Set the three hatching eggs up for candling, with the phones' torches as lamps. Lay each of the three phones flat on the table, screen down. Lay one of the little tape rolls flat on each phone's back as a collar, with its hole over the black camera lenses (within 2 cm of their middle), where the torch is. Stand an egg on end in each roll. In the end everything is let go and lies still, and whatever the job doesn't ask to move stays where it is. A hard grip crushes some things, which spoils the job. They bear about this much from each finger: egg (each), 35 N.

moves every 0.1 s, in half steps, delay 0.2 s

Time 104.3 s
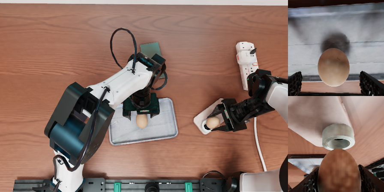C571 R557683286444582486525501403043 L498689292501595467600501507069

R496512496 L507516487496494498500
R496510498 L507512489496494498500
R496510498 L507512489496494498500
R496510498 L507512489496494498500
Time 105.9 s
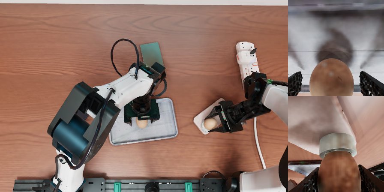C571 R556686286443581486524500403043 L498695288502594466599501510069

R502504498 L500498504
R502504498 L500498502
R502504498
R500504498
R502504498
R502504498
R502504498
R502504498
R502504498500498498540 L500498502502502500495
R502504498500498498540 L500498502500502500495
R500498498500500498533 L500498502500500500492
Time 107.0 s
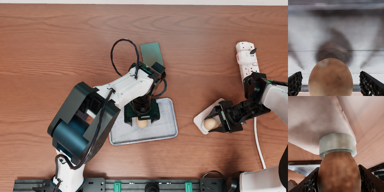C571 R556687286444582485525499403062 L499695288503594466599501511066

R500494502502500500514 L500498504502500500492
R500494502502500500506 L502498504502502500492
R500494502 L500498502502502500492
R500494504 L500498502502500500492
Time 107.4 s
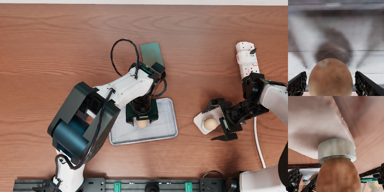C571 R556688285445582484525498403095 L499695288503594466599501511055

R500494504 L500498502502500500492
R500494504 L500498502500500500492
R500494504 L500498502500500500492
R500494502 L500498502502500500492
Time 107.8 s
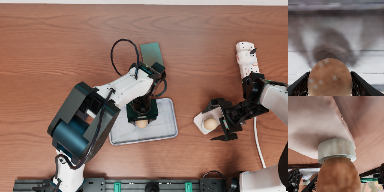C571 R556688286445582485525499403095 L499695288503594466599501511043

L502498504502500500495
L500498502500500500495
L502488506504500498506
L507478509508500495500
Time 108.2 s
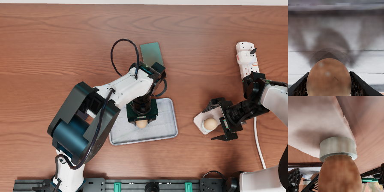C571 R556687286445582486525500403095 L499695288503594466599501511043

L511454515515502489500
L516434519521502484500
L514426523527504484500
L510430523531508485500
